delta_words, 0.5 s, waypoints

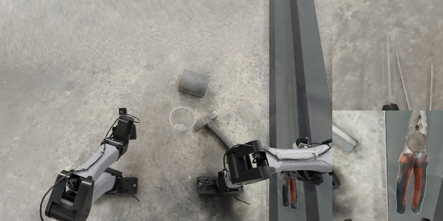R 472 758 138, 5 100 -1, 97 -5 -25, 64. L -180 898 386, -7 74 67, 100 1 9, 2. Camera 952, 1 88 47, 100 -1 0

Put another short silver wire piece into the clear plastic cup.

R right 0 open 1 L right 123 up 137 near 50 tipnear 27 cw 9 close 2
